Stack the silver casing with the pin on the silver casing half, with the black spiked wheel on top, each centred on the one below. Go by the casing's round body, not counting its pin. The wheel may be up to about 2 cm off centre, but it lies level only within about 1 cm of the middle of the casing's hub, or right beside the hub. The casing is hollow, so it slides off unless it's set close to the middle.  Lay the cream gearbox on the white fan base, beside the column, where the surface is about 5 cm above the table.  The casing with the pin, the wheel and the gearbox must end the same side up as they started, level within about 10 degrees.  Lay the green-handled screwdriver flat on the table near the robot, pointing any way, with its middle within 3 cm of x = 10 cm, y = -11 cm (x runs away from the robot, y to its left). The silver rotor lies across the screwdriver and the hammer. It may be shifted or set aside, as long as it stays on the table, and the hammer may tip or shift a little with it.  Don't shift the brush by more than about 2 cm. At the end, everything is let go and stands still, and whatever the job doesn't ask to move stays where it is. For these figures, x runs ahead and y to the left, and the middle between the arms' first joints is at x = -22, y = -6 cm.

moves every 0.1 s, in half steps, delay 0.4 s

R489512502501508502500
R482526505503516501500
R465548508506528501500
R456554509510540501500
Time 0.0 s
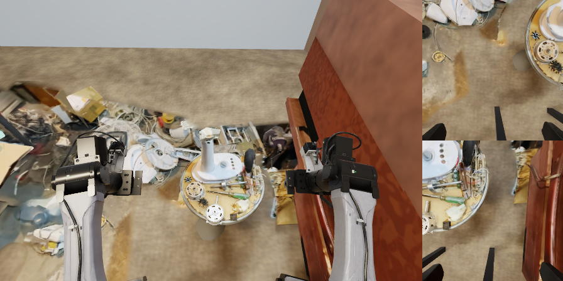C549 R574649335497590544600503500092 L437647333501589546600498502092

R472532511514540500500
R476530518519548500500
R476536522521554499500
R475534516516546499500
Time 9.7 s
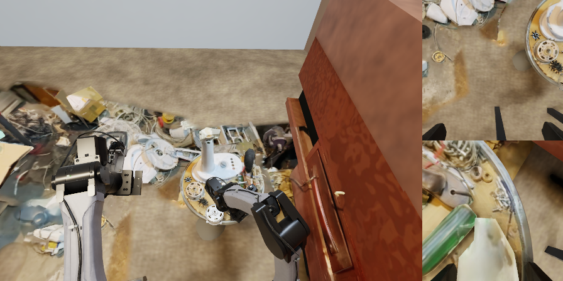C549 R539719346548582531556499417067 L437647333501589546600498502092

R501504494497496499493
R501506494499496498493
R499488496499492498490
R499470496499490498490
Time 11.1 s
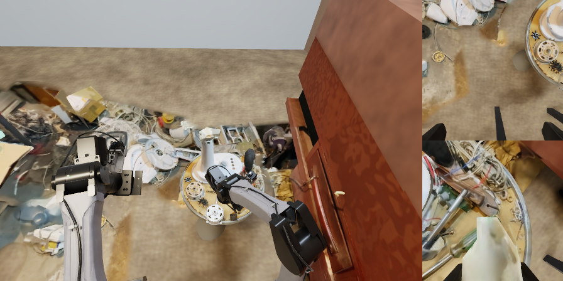C549 R536701350541581541571500429049 L437647333501589546600498502092

R471470557504434507490
R467470562507432507490
R463466564509432511490
R463464567509430511490
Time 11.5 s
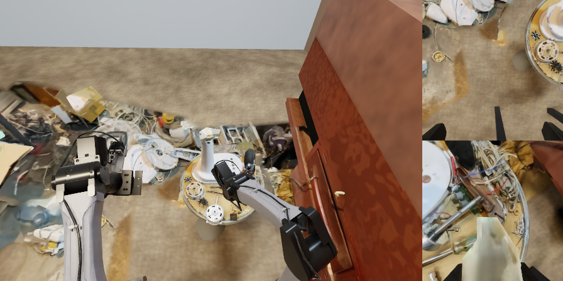C549 R537697355531583547588494452049 L437647333501589546600498502092

R461462568510430512490
R456460572513428513490
R451454579516428513490
R449452586516428513490
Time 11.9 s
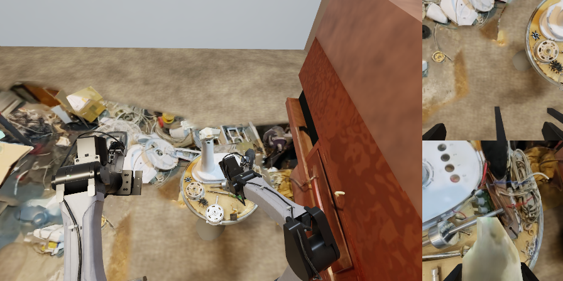C549 R536697361520584550596493475049 L437647333501589546600498502092

R446454590516428513490
R446456590516428513490
R445456584516428513490
R446456578516428513490
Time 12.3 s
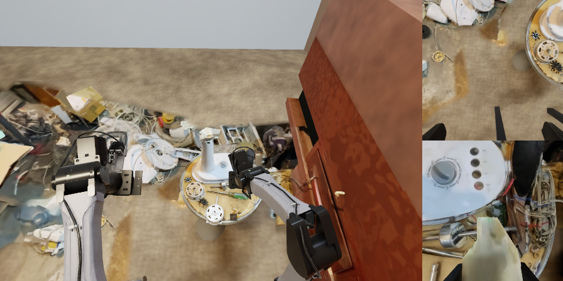C549 R534696369502586551600495506049 L437647333501589546600498502092

R445458567513430513490
R448464555510432512490
R439474556509434511490
R435480554508438512490
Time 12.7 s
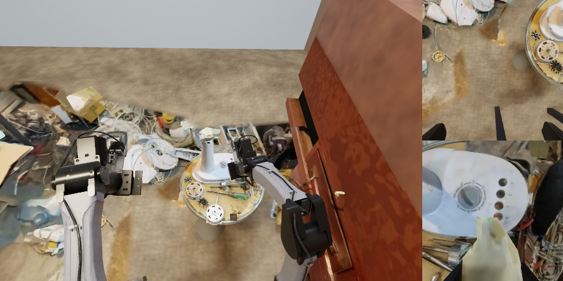C549 R531694379488586550595496530049 L437647333501589546600498502092

R440484544508450512490
R454496525507464510490
R466504510505476511490
R469506511508482512490
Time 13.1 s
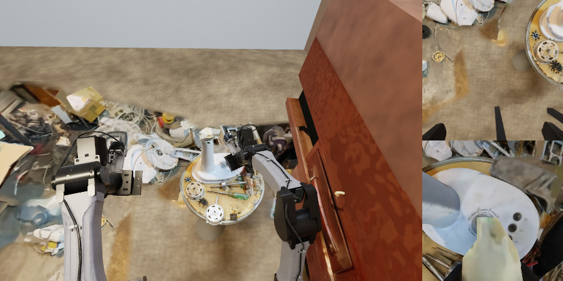C549 R525693390472585545582497556049 L437647333501589546600498502092

R469506515509484513490
R472502516509486513490
R474504515510486515490
R474504515511488514490
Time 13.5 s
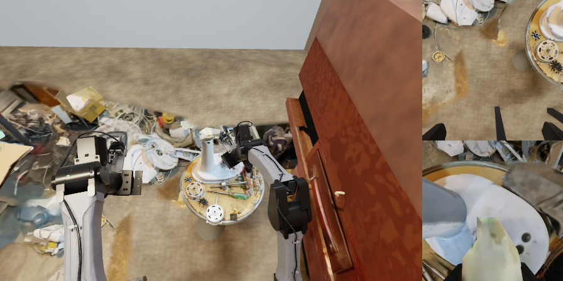C549 R522696392469586541577498564049 L437647333501589546600498502092

R474506515511488514490
R475504516511488514490
R474502519511488514490
R475500516511488514490
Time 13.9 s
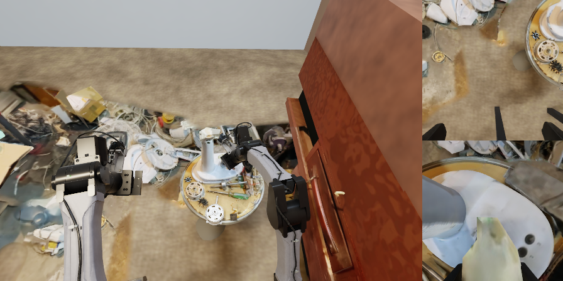C549 R522699392468586540576498564049 L437647333501589546600498502092

R474496515511488514490
R475492514511488514490
R477488515511488514490
R477488515511488514490
